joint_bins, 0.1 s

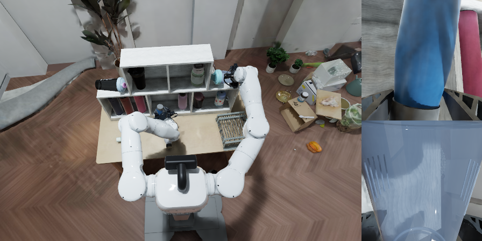R joints 11 -52 -5 -41 9 0 58, 701 -353 362, 62 7 -78, 78 -2 62, 72. L joints -13 -84 55 -93 46 48 -72, 582 129 193, 88 36 -32, -37 93 2, 46. Camera -185 7 1361, 50 -2 -87, -3 -100 0

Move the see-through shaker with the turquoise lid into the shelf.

121 152 137 101 142 129 114 99 122 130 125 123 127 128 127 3
